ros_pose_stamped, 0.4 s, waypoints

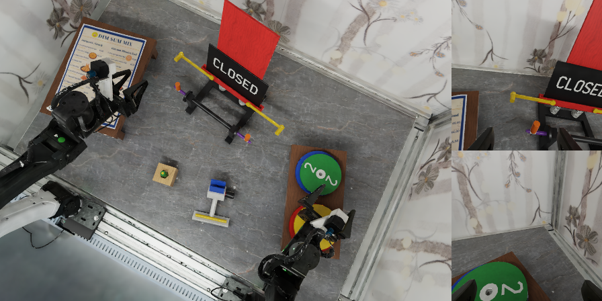R 350 -355 174, 97 -24 -7, -24 -97 -4, 95. L 384 242 235, 95 -18 -26, -12 -97 23, 59. Camera 203 -118 1022, 16 9 -98, 46 -89 -1
right_pose: {position: {x: 0.3505, y: -0.3548, z: 0.1735}, orientation: {x: 0.725, y: -0.101, z: 0.678, w: 0.069}}
right_gripper: {position: 0.0948}
left_pose: {position: {x: 0.3838, y: 0.2416, z: 0.2347}, orientation: {x: 0.794, y: 0.019, z: 0.593, w: 0.129}}
left_gripper: {position: 0.0591}

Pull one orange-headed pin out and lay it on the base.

left_pose: {position: {x: 0.4081, y: 0.2083, z: 0.1951}, orientation: {x: 0.794, y: -0.099, z: 0.591, w: 0.108}}
left_gripper: {position: 0.0428}
